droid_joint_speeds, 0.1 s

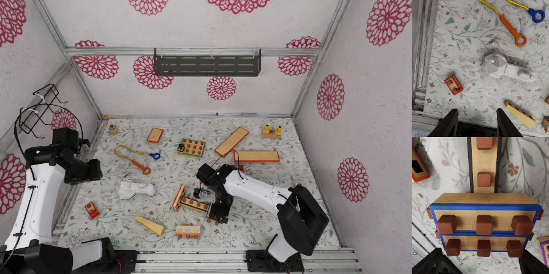R joints 47 90 62 -66 -1 -23, 165 -121 79, -4 -4 -100, 94 -33 -3, 91. L joints 12 71 77 -79 0 -1, 237 350 223, 29 6 -95, 20 -98 0, 45. Camera -130 -65 890, 63 1 -77, 0 -100 -1

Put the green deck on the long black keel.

[0.00, 0.00, -0.01, 0.01, 0.00, 0.02, 0.00, 0.00, 0.00, 0.00, 0.00, 0.00, 0.00, 0.50]
